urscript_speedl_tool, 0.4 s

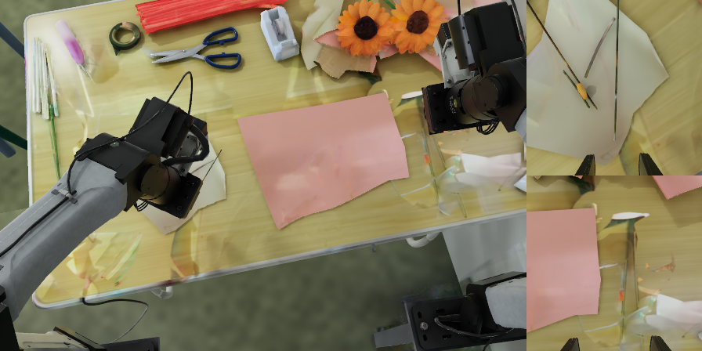R 263 678 363, 0 93 38, 99 -6 15, 47. L -156 769 263, 10 98 19, 90 0 -44, 31. Camera 852, -2 93 36, 100 2 0

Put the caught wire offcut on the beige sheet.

speedl(in_tool([0.000, 0.000, 0.000, 0.00, 0.00, 0.00]), a=5) # right
rq_move(121) # right
speedl(in_tool([-0.028, 0.003, -0.137, 0.01, 0.15, 0.00]), a=5) # left
rq_move(144) # left
